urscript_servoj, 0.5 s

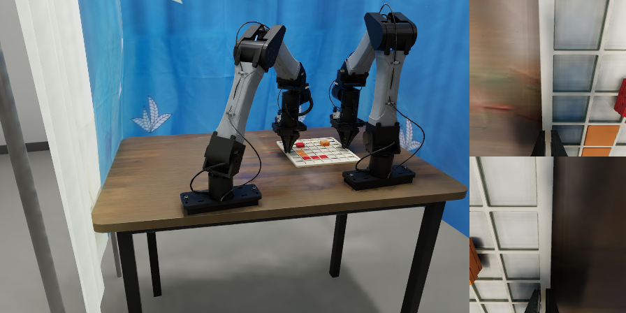R joints -9 95 48 -46 0 -5, 241 -268 18, -4 0 -100, -8 -100 0, 7. L joints -48 122 86 -55 0 -44, 258 -61 18, -1 1 -100, -7 -100 -1, 7. Camera -798 414 482, 89 -24 -39, -27 -96 0
servoj([-0.1534, 1.6513, 0.8424, -0.8005, 0.0014, -0.0807]) # right
rq_move(235) # right
servoj([-0.8434, 2.1247, 1.4934, -0.9544, 0.0001, -0.7753]) # left
rq_move(236) # left

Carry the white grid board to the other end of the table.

servoj([-0.1563, 1.5977, 0.8881, -0.8347, 0.0003, -0.1040]) # right
rq_move(180) # right
servoj([-0.8434, 2.0951, 1.5458, -0.9991, -0.0008, -0.8018]) # left
rq_move(180) # left
